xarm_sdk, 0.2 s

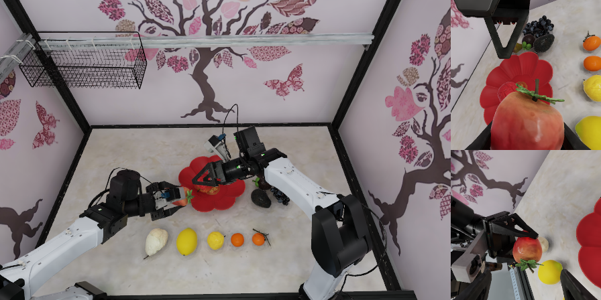R 306 6 228, -6 91 -42, 54 -32 -78, 76. L 281 77 173, 44 -76 -48, -87 -24 -43, 53. Camera -124 -58 889, 64 -1 -77, -2 -100 0
right.set_servo_cartesian([306.4, 5.8, 227.6, -118.2, -27.9, 17.8])
right.set_gripper_position(692)
left.set_servo_cartesian([281.1, 76.6, 173.4, -138.3, -50.2, -109.2])
left.set_gripper_position(481)

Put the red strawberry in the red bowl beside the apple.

right.set_servo_cartesian([301.4, 8.7, 232.2, -116.6, -26.8, 18.6])
right.set_gripper_position(698)
left.set_servo_cartesian([288.9, 73.9, 201.6, -130.2, -49.8, -114.3])
left.set_gripper_position(312)
